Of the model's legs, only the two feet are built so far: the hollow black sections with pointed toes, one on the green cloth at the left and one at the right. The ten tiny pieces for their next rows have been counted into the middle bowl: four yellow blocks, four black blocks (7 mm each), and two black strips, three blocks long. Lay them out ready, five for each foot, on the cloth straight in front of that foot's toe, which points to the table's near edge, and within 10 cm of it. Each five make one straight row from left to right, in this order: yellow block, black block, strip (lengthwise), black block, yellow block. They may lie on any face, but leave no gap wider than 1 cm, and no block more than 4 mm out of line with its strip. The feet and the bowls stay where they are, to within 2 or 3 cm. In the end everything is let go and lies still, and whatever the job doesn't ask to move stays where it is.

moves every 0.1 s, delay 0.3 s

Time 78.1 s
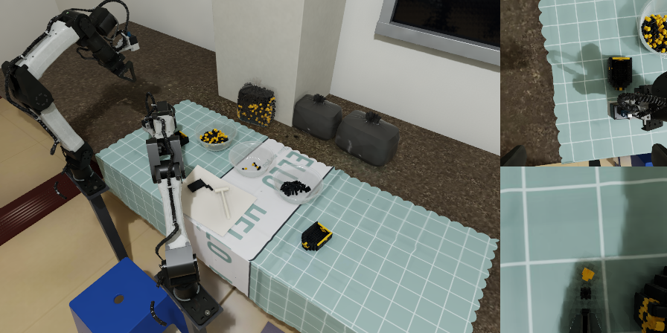C543 R409726514464587533568500574004 L391654533534589531570498429094

R499500501
R499500503501500501500
R499500503
R499500503
R499500503
R499500503
R499500503
R499500503
R499500503
R499500503
R499500502
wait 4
R500500500500500501514
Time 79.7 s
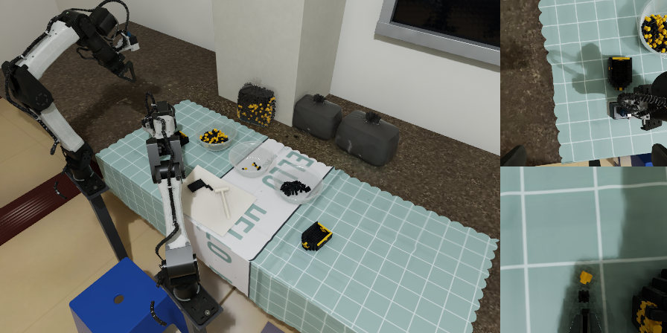C543 R409726514464587534568500574004 L391654533534589531570498429094

R500501499500500501514
R500501499500500500510
R500501498
R501501498
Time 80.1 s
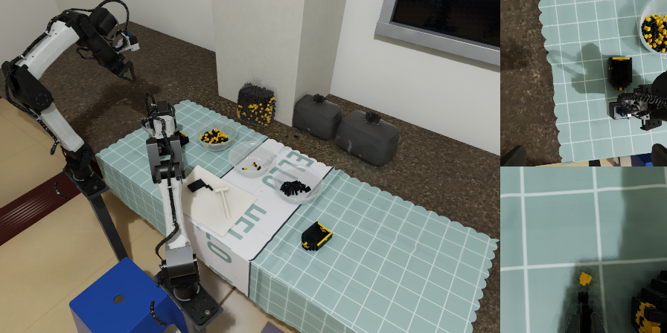C543 R408726515463586534568499574013 L391654533534589531570498429094

R501500498
R500490499501501500500
R500480501503501501500
R505466501505501501500
R510451500507502502500
R523444491507504501500
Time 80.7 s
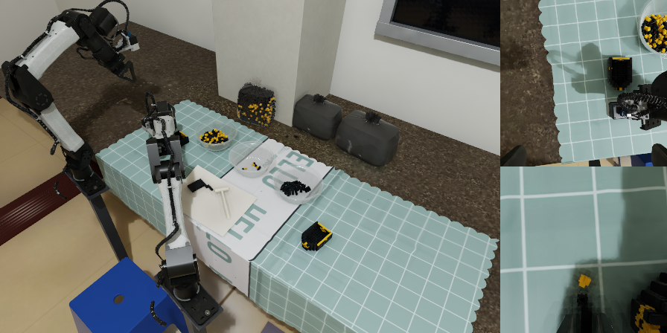C543 R408726515463586535568499574018 L391654533534589531570498429094

R533437485507505501500
R549441479506510499500
R562450478504514498500
R574461472501519496500
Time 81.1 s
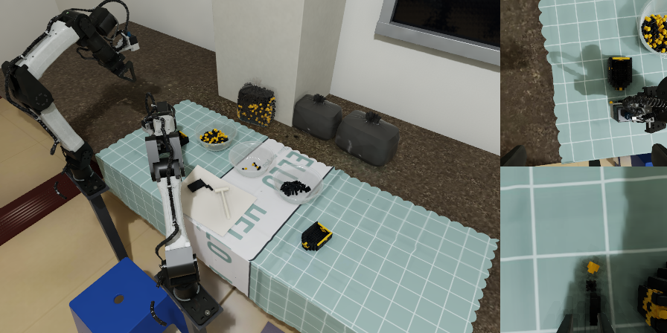C543 R410724511463587533568500574018 L391654533534589531570498429094

R580466468499523494500
R583469466496527493500
R585469467495530493500
R585472466492532493500
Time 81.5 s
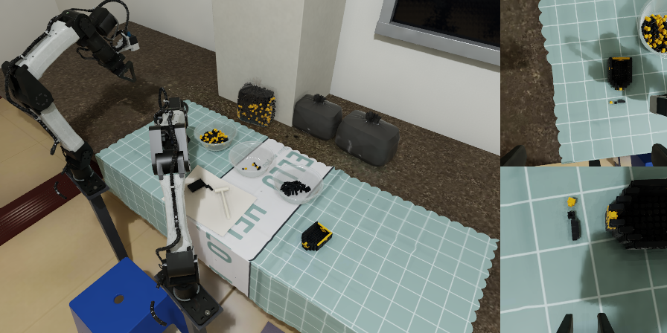C543 R427714501469588535576501565018 L391654533534589531570498429094

R585479460488532493500
R584483458484532493500
R582485457482532494500
R580482459481530496500
